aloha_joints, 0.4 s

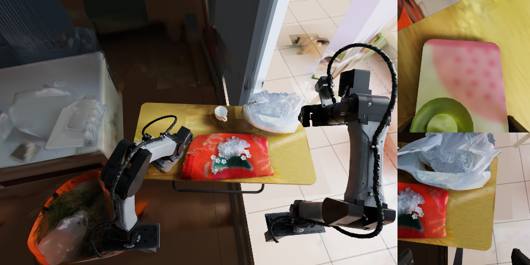R joints -13 76 99 -85 -7 -11, 270 -350 317, 49 1 -87, 0 -100 -2, 93. L joints -34 111 63 -41 -37 -88, 326 211 16, 35 49 -80, 81 -59 -1, 83. Camera -141 48 968, 51 -2 -86, -8 -100 -2
[-0.597, 1.932, 1.093, -0.716, -0.651, -1.527, 0.90, -0.224, 1.324, 1.729, -1.477, -0.123, -0.189, 1.00]

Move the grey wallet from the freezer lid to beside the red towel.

[-0.599, 1.899, 1.088, -0.719, -0.653, -1.526, 1.00, -0.224, 1.324, 1.729, -1.477, -0.123, -0.189, 1.00]
